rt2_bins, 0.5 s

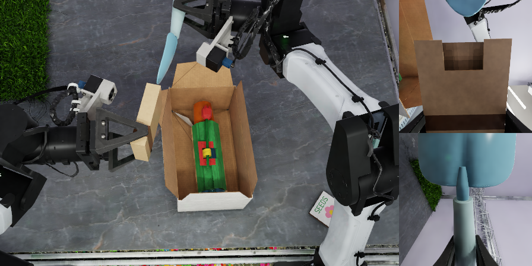R 464 -9 269, 14 99 -6, 2 6 100, 26. L 211 55 270, 5 -100 1, 0 1 100, 80. Camera 0 -2 850, 36 -6 -93, -2 -100 5

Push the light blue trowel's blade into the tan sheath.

0 121 129 128 128 128 128 255 128 128 128 128 128 128 149
